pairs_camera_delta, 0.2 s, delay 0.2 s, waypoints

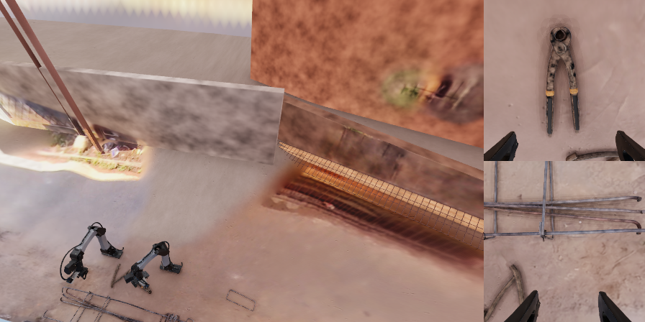R -1345 977 1935, -9 92 38, -98 -15 15, 55. L -875 1058 2018, -9 75 65, -64 46 -62, 92. Camera 2292, 0 -70 -71

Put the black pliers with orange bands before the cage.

R: position x=+0 y=-1 z=+0 rotation rx=+0.1 ry=+0.1 rz=+0.0 grip=-1 | L: position x=+0 y=-2 z=-1 rotation rx=+0.0 ry=-0.1 rz=+0.2 grip=+1
